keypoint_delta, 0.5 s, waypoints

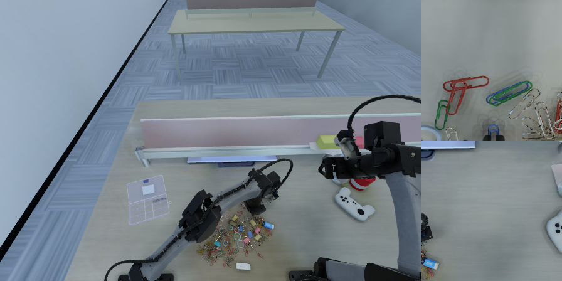R 409 531 350, -1 88 48, 100 0 2, 93. L 165 821 335, 0 100 0, 32 0 -95, 5. Camera 839, -1 73 68, 100 2 0

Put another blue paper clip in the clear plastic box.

R500500500 L499464498513499513517499503
